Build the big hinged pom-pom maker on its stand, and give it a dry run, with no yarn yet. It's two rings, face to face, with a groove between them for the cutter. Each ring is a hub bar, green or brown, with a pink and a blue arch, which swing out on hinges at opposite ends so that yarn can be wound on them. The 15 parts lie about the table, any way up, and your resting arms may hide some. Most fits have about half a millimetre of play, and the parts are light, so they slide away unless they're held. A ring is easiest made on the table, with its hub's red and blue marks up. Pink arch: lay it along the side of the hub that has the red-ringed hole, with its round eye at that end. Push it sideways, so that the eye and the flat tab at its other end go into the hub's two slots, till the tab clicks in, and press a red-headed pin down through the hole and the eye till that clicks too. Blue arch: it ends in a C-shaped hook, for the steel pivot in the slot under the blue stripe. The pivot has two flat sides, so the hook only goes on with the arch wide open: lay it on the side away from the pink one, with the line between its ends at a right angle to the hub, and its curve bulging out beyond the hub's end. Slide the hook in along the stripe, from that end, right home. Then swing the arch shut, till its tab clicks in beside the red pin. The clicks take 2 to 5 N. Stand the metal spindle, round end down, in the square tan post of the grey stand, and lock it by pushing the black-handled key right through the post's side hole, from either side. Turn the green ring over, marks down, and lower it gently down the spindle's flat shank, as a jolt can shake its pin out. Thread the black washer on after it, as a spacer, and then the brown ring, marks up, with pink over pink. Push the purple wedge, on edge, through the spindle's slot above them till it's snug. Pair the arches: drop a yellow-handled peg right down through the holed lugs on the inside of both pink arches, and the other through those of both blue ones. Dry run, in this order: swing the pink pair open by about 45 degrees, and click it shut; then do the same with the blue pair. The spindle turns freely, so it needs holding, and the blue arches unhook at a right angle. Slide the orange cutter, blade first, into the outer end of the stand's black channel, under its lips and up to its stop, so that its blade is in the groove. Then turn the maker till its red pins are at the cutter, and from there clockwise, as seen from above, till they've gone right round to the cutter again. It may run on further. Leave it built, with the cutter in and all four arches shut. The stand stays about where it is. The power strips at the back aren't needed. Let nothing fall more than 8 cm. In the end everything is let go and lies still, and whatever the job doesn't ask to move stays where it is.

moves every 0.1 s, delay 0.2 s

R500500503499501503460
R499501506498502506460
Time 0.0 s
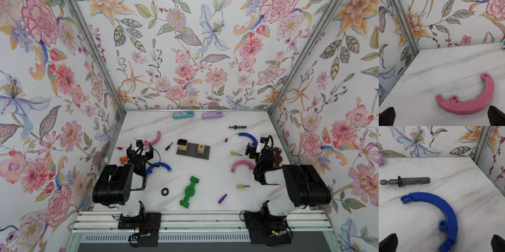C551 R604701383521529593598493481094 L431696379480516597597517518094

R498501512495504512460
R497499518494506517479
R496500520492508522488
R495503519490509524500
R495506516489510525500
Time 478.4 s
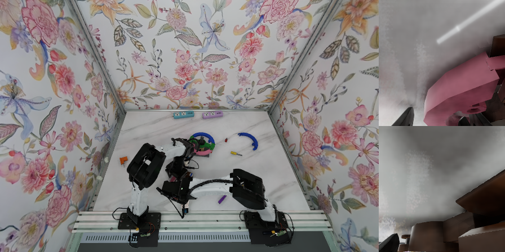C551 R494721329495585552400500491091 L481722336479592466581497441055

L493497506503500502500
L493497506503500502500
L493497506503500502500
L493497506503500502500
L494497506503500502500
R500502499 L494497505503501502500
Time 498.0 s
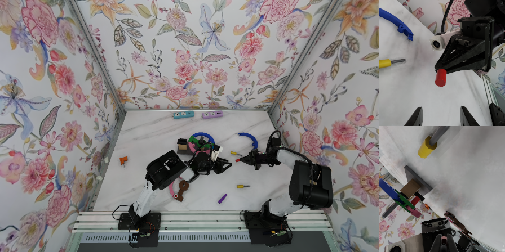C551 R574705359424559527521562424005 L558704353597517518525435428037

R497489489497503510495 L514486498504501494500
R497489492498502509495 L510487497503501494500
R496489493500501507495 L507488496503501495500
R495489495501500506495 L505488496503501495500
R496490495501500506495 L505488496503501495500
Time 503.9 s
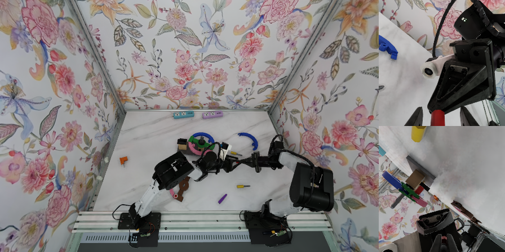C551 R573702355418550528509560420005 L571698354598507518519437424036

L500511498497501503500
L500510498497501503500
L500510498497500503500
L500510498497500503500
L500510497497501503500
L500510497497501503500
L500510497497501503500
L500510497497501503500
L500510497497501503500
L500509498497501503500
L500507498
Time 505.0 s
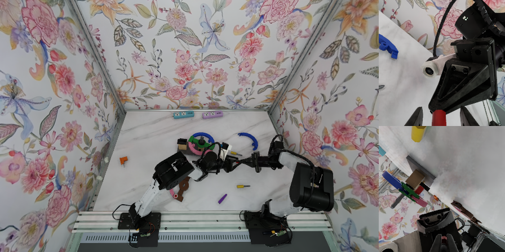C551 R573702355418550528509560420005 L571699355598508518519437425036

L500505498
L500503499
L500503499
L500502498
L501502498
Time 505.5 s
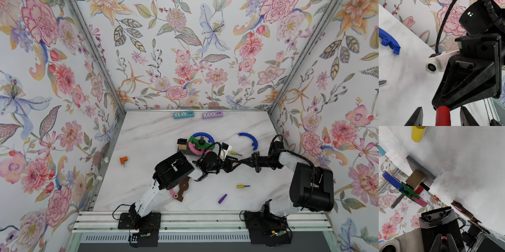C551 R573702355418550528509560420005 L571701354598510518521436426036

L501502498
L500502499
L500502499
L500502499
L500502499
L500502498
L500502499
L500502498
L500502498
L500502497
L500502497
L500502497
L500502497
L500502498
L500502498
L499502499
L499502499
L499502499
L499502499
L499502499
L499502499
L499502499
L499502499
L499502499
L499502499500500500464
L499501500501500500464
L500500500501500500485
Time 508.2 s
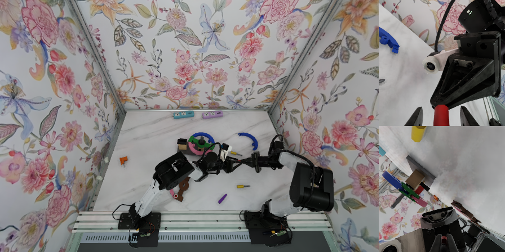C551 R573702355418550528509560421005 L571701354598511518520436426026

L500500500501500500488
L500500500501500500488
L500500500501500500488
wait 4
R500500500500500500515
R500500500500500500515
R500500500500500500512
hold
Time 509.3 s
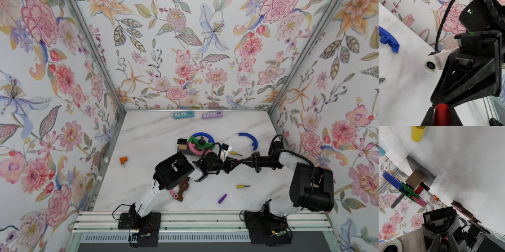C551 R573702355418550528509560421013 L571701354598511518521436426013

hold
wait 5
R507496498
R513492496
R519488494 L493499498499499501490
R520484494 L487499497498499502490
